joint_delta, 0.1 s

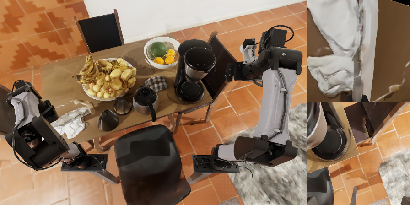R joints -14 76 100 -83 -6 -12, 278 -356 315, 51 0 -86, 0 -100 0, 92. L joints 39 73 55 -63 2 -84, 180 458 111, 13 8 -99, 83 54 15, 9. Camera -174 -28 854, 51 1 -86, 1 -100 -1

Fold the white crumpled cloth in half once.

L530338351536513545491
